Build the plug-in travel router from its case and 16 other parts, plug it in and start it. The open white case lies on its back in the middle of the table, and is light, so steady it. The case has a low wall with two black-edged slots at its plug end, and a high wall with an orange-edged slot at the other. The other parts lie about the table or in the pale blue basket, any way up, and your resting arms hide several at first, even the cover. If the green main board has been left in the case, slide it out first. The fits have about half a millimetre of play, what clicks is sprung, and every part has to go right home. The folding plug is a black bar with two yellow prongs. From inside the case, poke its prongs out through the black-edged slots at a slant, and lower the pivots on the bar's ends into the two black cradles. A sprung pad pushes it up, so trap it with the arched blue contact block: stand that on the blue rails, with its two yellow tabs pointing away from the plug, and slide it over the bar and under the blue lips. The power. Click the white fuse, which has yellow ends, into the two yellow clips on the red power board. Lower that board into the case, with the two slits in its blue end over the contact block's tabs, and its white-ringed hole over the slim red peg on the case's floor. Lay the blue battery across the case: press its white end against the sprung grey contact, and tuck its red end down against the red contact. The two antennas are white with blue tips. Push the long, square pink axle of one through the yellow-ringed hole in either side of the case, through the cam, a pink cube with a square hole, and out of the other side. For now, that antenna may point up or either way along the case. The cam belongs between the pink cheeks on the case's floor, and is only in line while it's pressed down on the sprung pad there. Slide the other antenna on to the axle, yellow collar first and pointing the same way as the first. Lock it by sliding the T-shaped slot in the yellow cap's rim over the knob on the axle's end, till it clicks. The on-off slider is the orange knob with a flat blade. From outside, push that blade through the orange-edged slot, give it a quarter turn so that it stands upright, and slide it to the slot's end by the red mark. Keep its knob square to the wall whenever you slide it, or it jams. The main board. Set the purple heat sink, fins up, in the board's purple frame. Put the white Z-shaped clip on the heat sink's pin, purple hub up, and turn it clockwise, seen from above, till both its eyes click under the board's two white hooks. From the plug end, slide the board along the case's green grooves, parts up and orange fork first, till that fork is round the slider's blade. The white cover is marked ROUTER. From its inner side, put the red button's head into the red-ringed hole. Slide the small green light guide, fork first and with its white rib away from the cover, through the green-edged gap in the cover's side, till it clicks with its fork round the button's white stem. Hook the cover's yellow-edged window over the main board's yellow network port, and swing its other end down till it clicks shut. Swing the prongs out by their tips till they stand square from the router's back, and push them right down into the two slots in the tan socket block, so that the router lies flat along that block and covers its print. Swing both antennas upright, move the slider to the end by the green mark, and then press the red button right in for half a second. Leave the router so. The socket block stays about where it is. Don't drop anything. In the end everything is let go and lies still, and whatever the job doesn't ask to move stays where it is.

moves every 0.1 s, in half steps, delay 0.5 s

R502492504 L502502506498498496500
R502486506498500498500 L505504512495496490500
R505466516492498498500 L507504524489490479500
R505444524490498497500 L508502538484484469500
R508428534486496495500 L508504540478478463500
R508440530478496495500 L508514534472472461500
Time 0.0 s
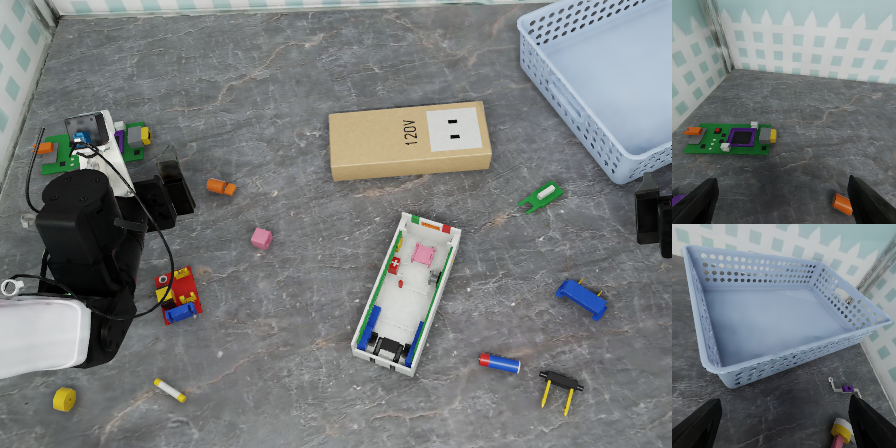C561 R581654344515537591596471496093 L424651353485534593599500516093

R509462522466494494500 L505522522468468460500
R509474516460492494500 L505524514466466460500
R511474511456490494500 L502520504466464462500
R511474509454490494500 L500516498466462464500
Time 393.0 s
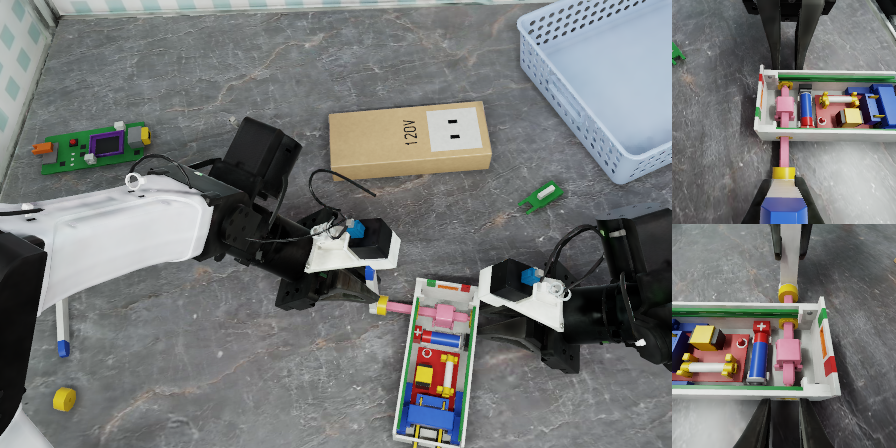C561 R523673308419556515517498599021 L493664315573567487482500402016

R494500502 L528486493500504492500
R494500504 L530486492499504490500
R494500504 L530486492499504490500
R494500502502498504500 L530486492497504490500
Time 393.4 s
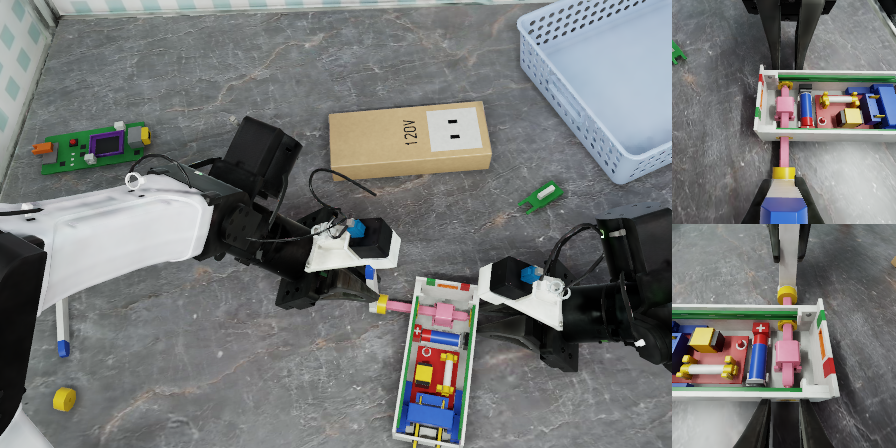C561 R522673309419556515517498598021 L493664315573567487482500402016

R494498502 L532486492497504490500
R496498500 L532486492497504490500
L534486490497504488500
L534486490497506488500
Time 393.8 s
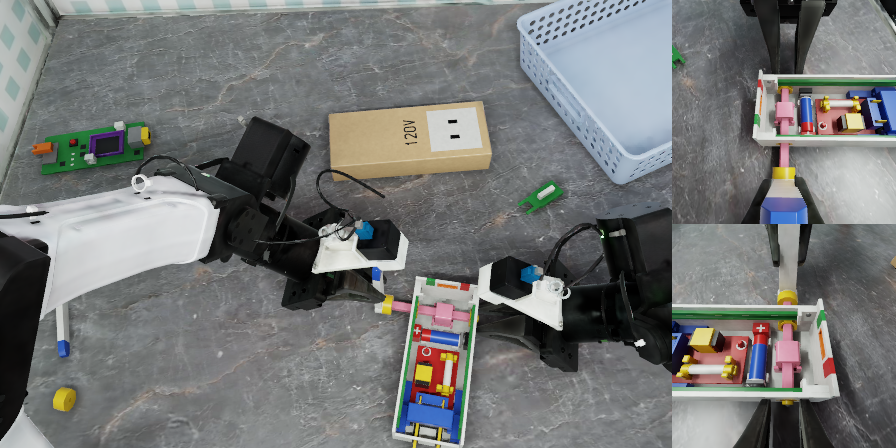C561 R522673309419556516518498598021 L495664314573568487482501402016

L534486490497506488500
L534486490497506488500
L534484490497506488500
L530484490497506488500
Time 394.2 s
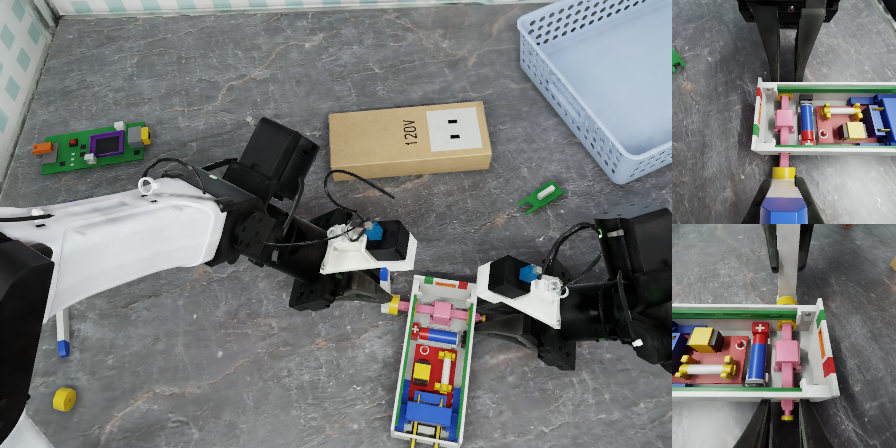C561 R522673309418555516517498598021 L497664314572568488482502402016

L526486493497506486500
L522486493497506486500
L522486493497506486500
L522486493497506486500
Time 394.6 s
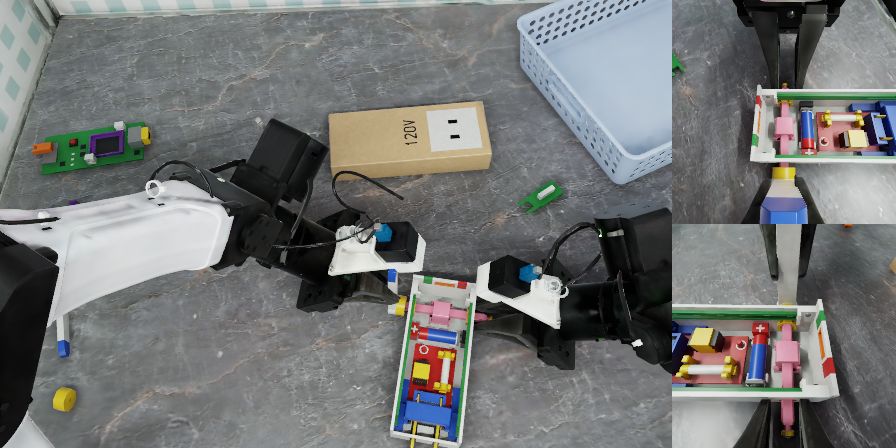C561 R522673309418555516517497598021 L499664314572568488483502402016

L520486493497506486500
L520486493497506486500
L520484493497508488500
L520484493497508488500
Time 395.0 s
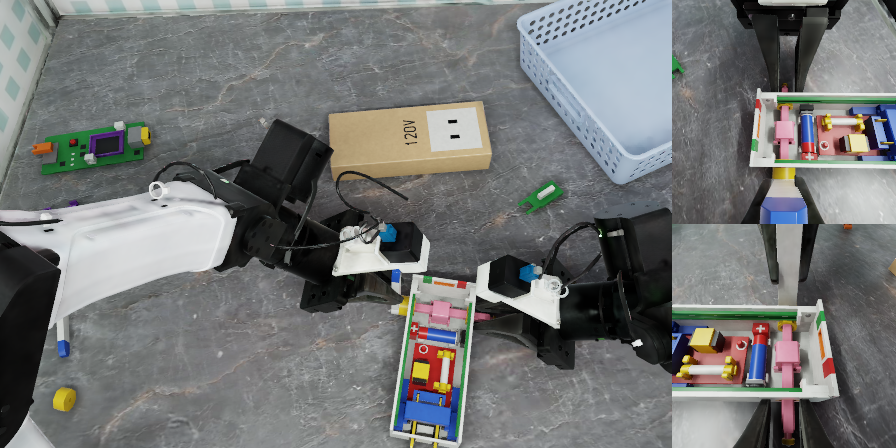C561 R522673309418554516517497599021 L500664314572569489483502402016

L520484493497508488500
L520484491497506488500
L518484491497506488500
L518484491497506488500
R500500498 L514486495499506490500
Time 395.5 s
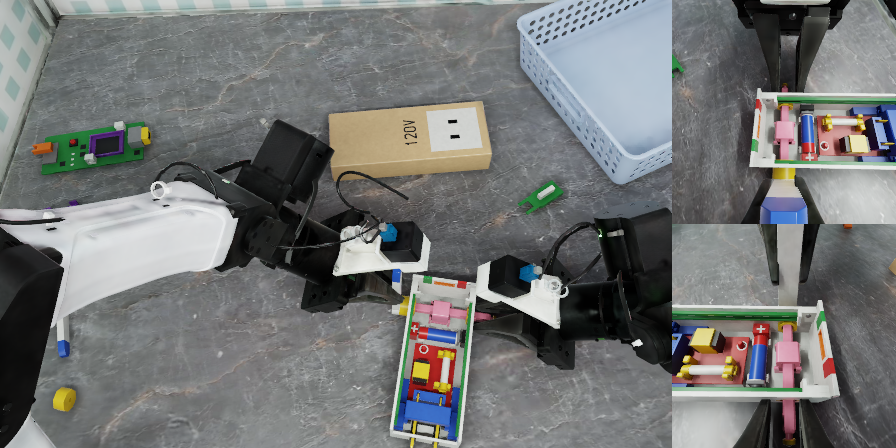C561 R522673309418555516517497598021 L500664314572568489483501401016

R502500500498502500500 L508490498500504492500
R504498500 L504494500500502494500
R508496500 L498498504500500498500
R518490497 L498498504
R528482497 L496498504500498500500
R536476494 L496498504500498500520
R540474494 L492500504500498502520
R544480492 L486506503498496506513
R546484494 L480514497495496510500
R542480496498504494500 L474512495495496510500
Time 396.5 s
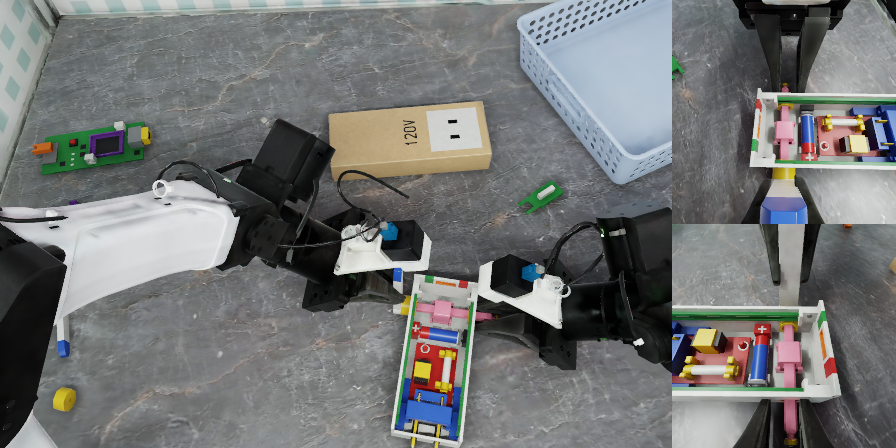C561 R522672309417554515517498599021 L500664314573568488483501402016

R536474496500502494500 L470506494495496510500
R526468497 L460490500496496508500
R520462497498502494500 L450476503498498508500
R518472497496504494500 L442466507498496508500
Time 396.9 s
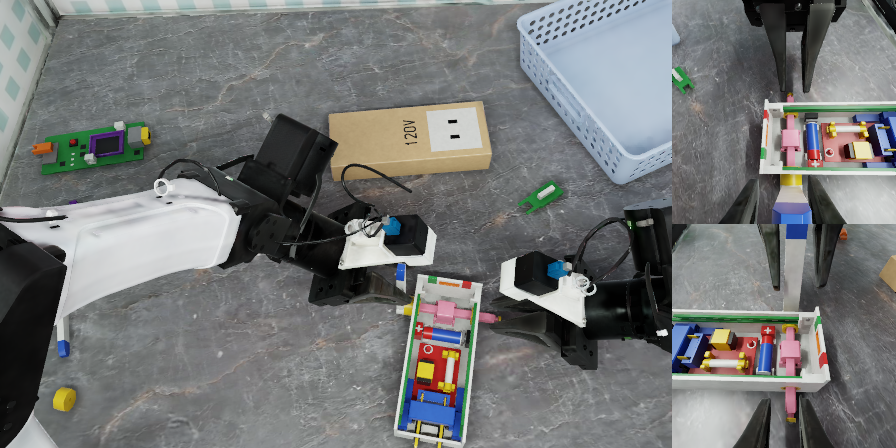C561 R527668308416552515516498599021 L502662315575565489482505402035

R518482497496506494500 L440458509500494506500
R518496499494506494500 L433472514495484510500
R516500501496506492500 L425488516489476517500
R516500505498506494500 L419502520485466521500
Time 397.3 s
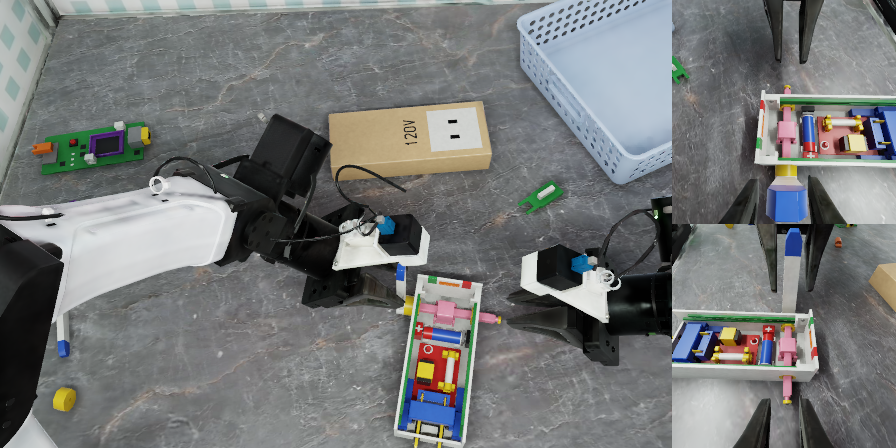C561 R530663308416551515516496599021 L499662315574567488483501401035

R514500507500506494500 L413510525483460525500
R514500507500506494500 L407512525483456527494
R514500507500506494500 L403516521482452529494
R512500507500506494500 L403518513480452529495
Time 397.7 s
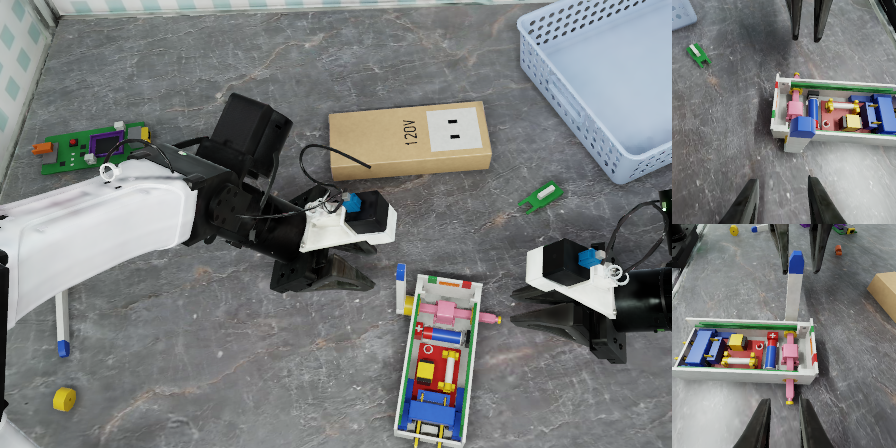C561 R530660307415551514515497599021 L491657318573568492489500401035

R510500507502504494500 L400520507477450527500
R508504504500504494500 L398524499475450527500
R506506504500502494500 L396526494475450527500
R504506502 L397524487475450527500
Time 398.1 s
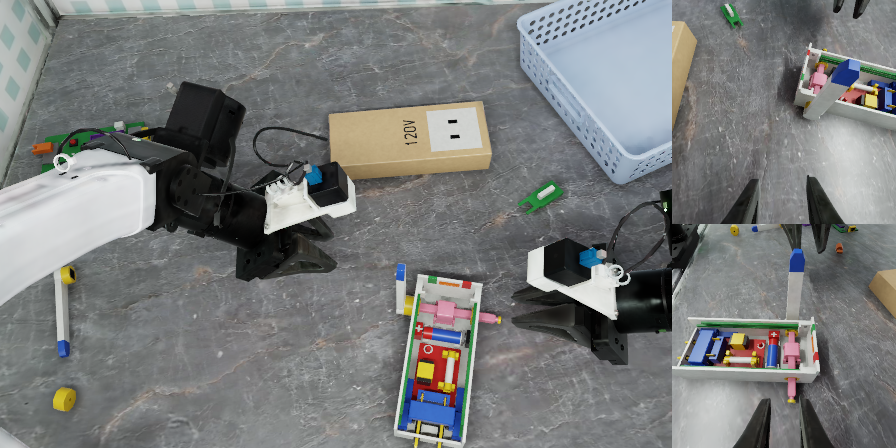C561 R530660307415552514515499599021 L480658324568573501509493401032

R502504502 L397522483475450525500
L399520479473448525500
L399520477473448525500
L400520471473448525500
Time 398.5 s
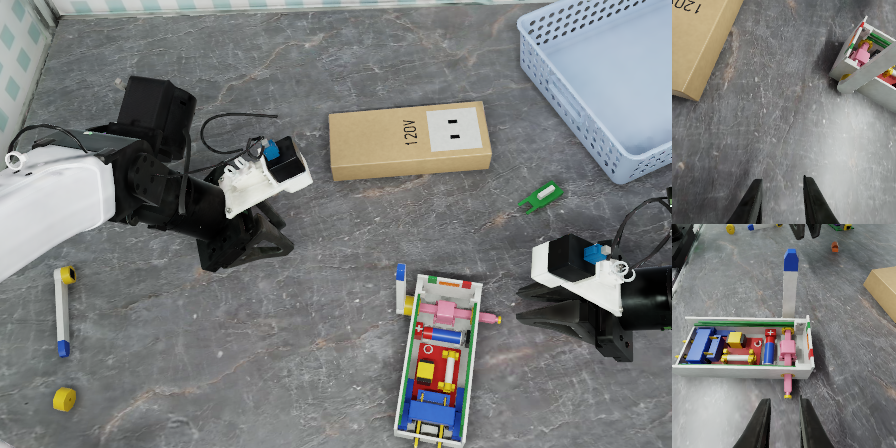C561 R531659307416553515517498599021 L467659329560579510533487406029

L398520465473448523500
L400520459473448523500
L400518457473448523500
L403516453473448523500
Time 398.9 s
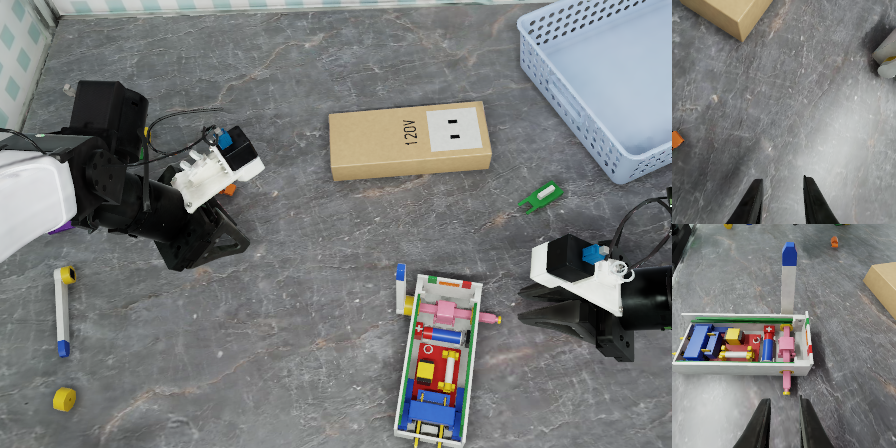C561 R532659307417554516517498598021 L453660331550585517556483419029

L405516449473448521500
L407514443473448521500
L409514439473448521500
L412512435473448521500
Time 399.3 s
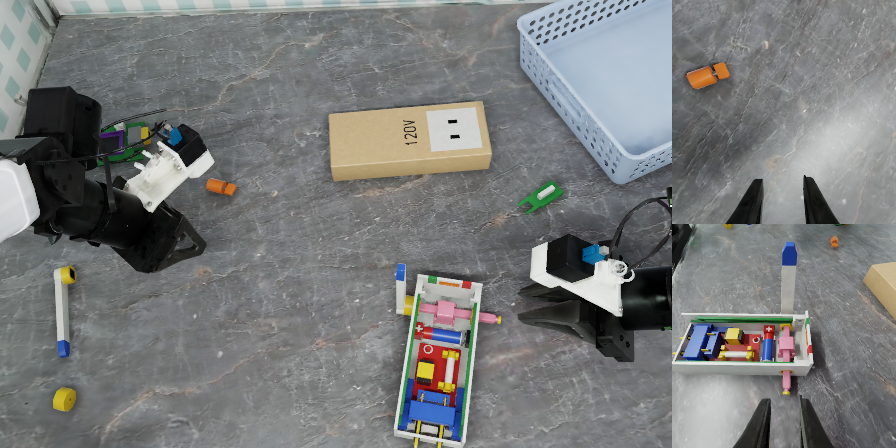C561 R532659307417554516517498598021 L440661330538590520576482438029

L414512430473448521500
L418512426473448521500
L420510422471448520500
L424510420473450519500
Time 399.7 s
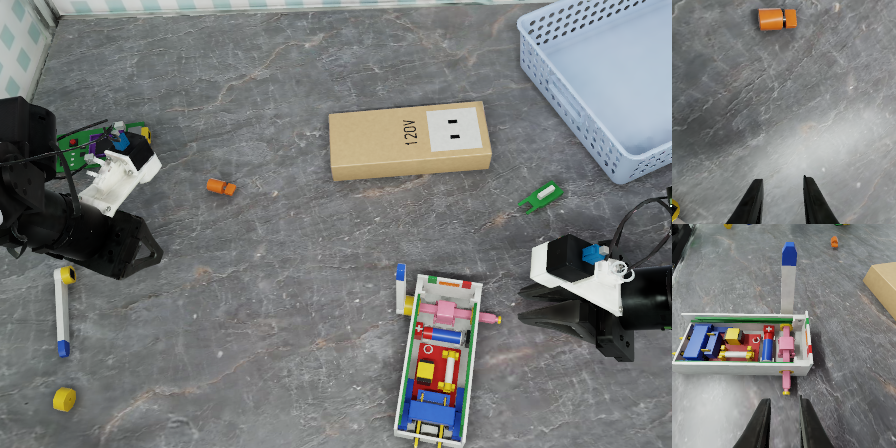C561 R532659307417554516517498598021 L427662327527594520590483461029

L432508422473454517500
L448508429475464515500
L459510436477470515500
L465512440479474513500
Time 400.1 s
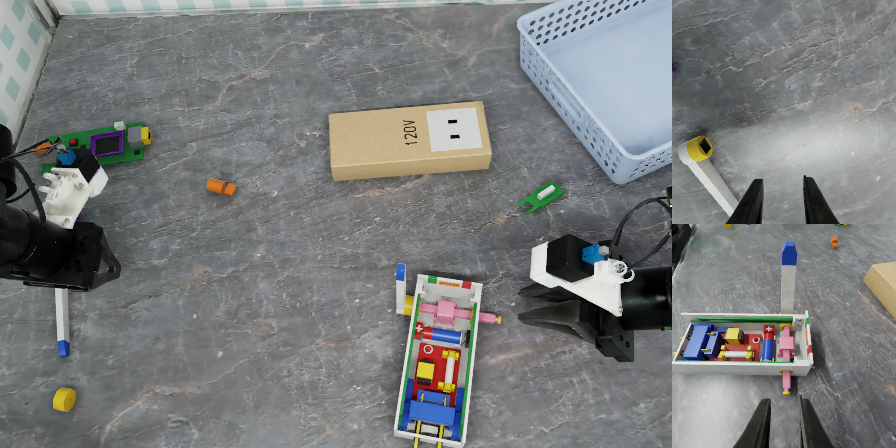C561 R532660307417554516517498598021 L414662322515597518598487486029

L469514442481476513500
L473512445483480511500
L481516453484486509500
L486518461486490509500
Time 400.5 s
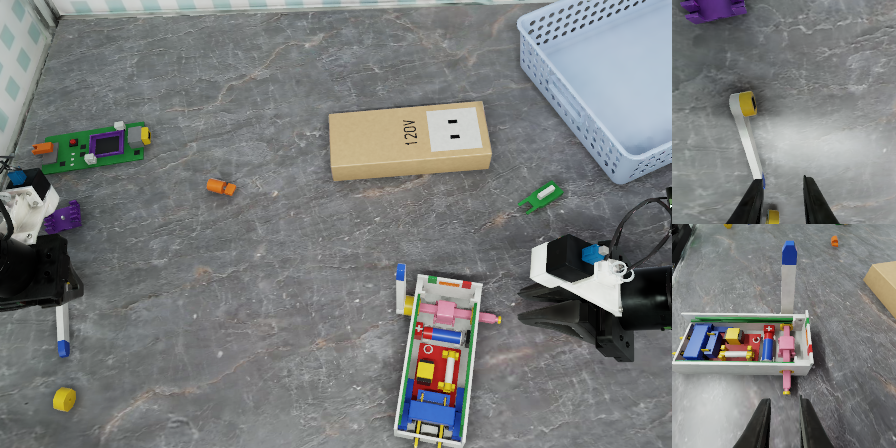C561 R532660307417554516517498598021 L405663316507599514599492508029

L488522463488492507500
L488524467488492507500
L486520471490494507500
L489518473490494509500
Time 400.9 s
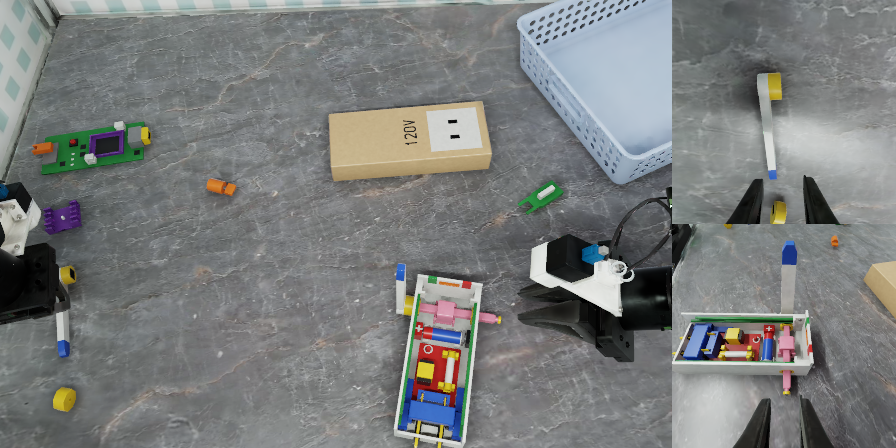C561 R532660307417554516517498598021 L402664312503599510598495519029

L489518473490496507500
L491516472488496507500
L491514472488496507500
L491512472488496507500
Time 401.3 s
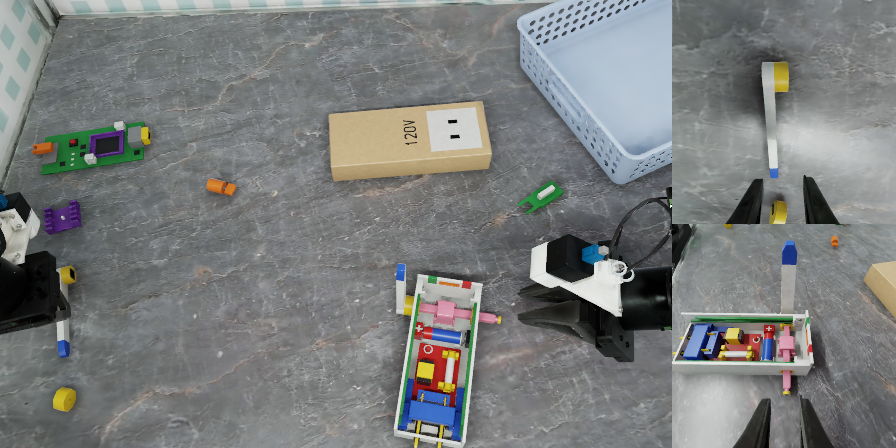C561 R532660307417554516517498598021 L401666311503600509598495521029

L490512470488498507500
L492512470488498507500
L493510474488498505500
L495506482492498502500
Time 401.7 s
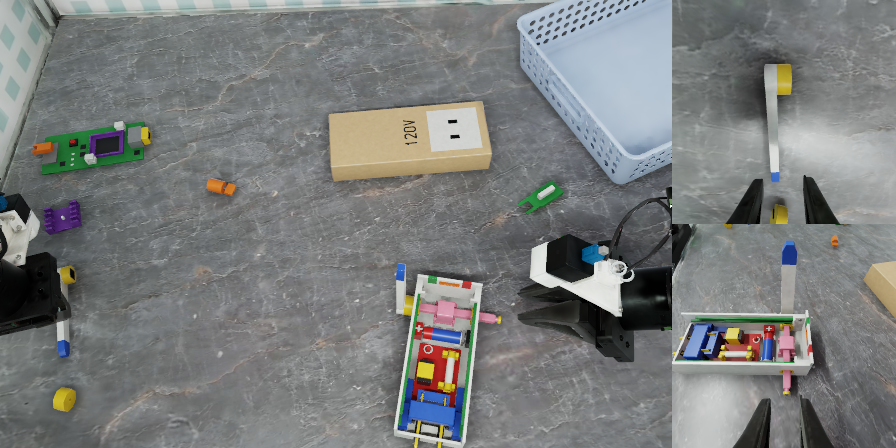C561 R532660307417554516517498598021 L401667311502600509597496522029

L495502490
L500502492
L504502494
L504502496
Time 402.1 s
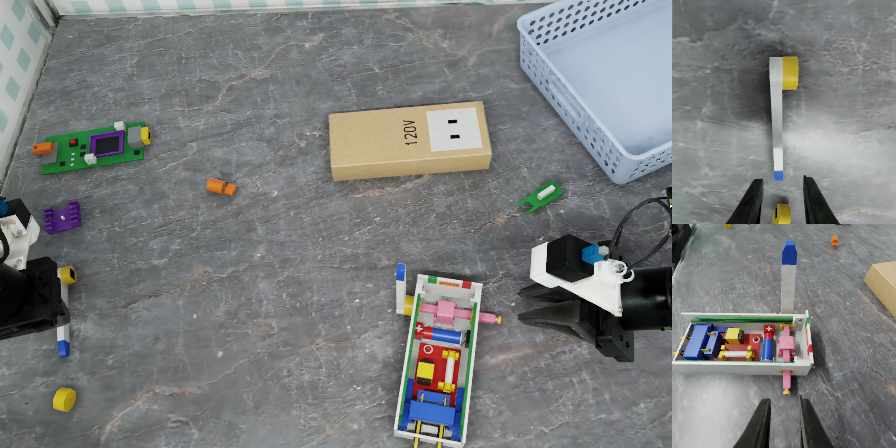C561 R532660307417554516517498598021 L400668309500600507597498522029

L504502498
hold
hold
hold
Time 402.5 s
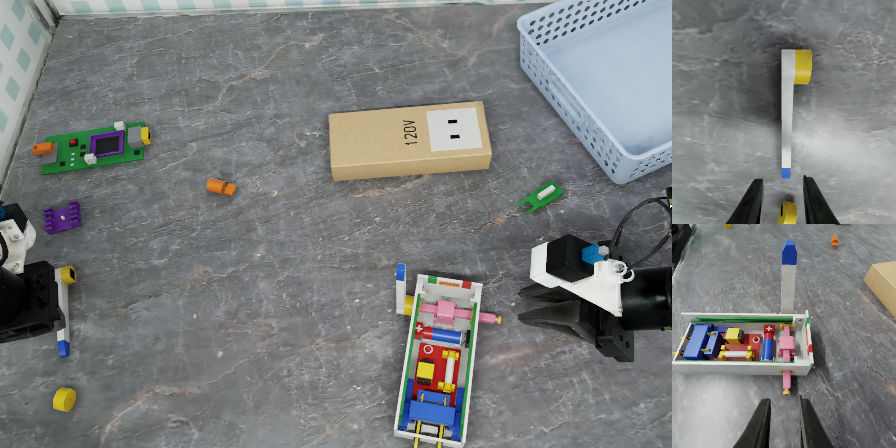C561 R532660307417554516517498598021 L399668308499600505597500523029

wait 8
L502508500
L502516502
L502524504
L500528508
L499524512506500502500
L497516514508502502500
L495512516508502504500
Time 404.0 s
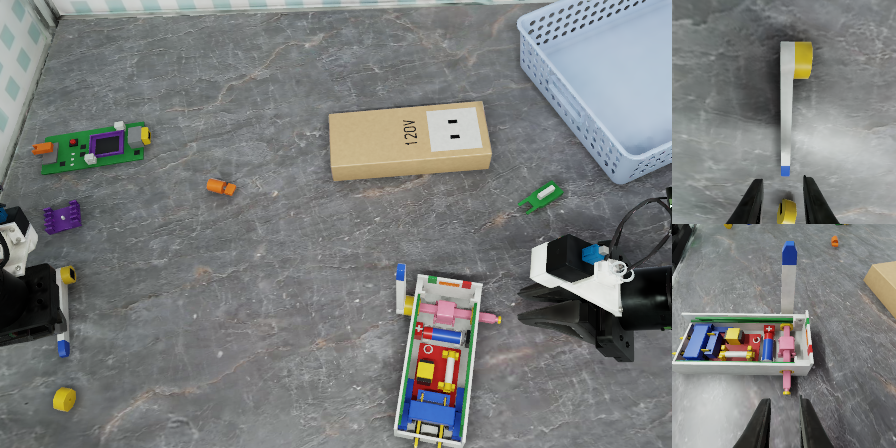C561 R532660307417554516517498598021 L400669307500600503597500524029

L495514516508502502500
L497516514
L497512514
L497508514506502502500
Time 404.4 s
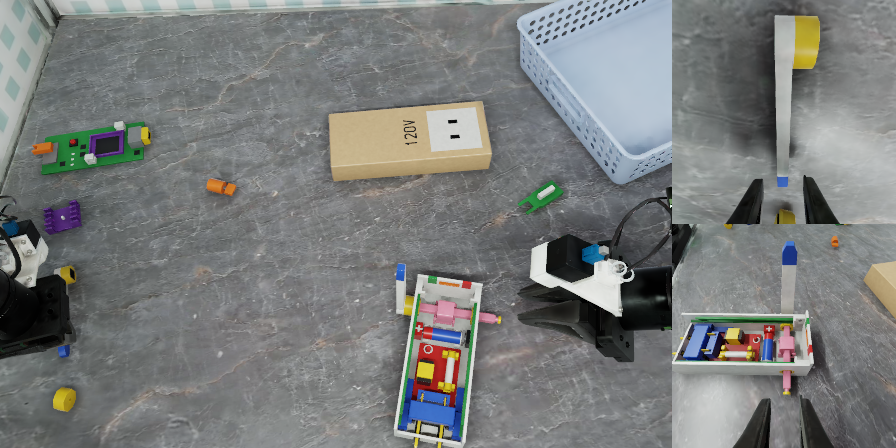C561 R532660307417554516517498598021 L401673305500600501597499524029

L497508514506502502500
L499508512
L499504512
L499500512
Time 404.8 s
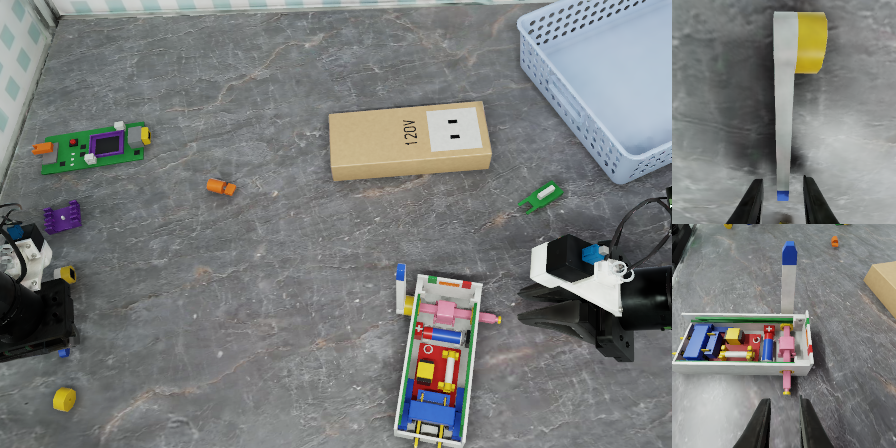C561 R532660307417554516517498598021 L401676306500600502597499524029

L499498512
L499498512
L499498510
L499498510
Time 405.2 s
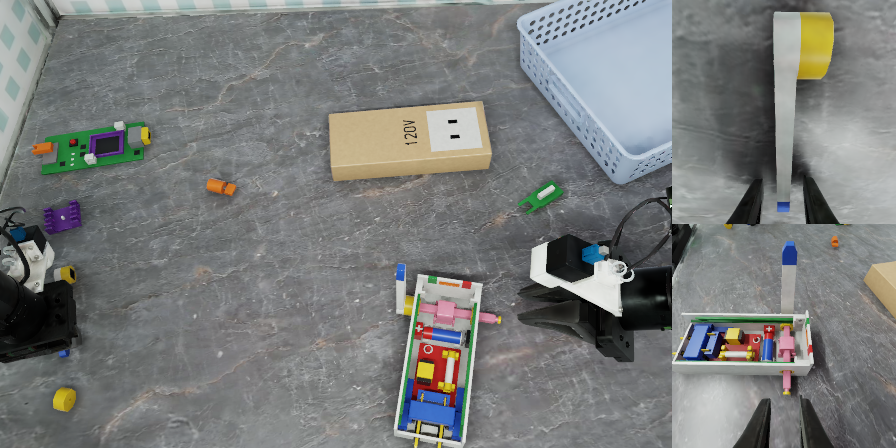C561 R532660307417554516517498598021 L400677306500600502597500524029

L498498508
L500498506
hold
hold
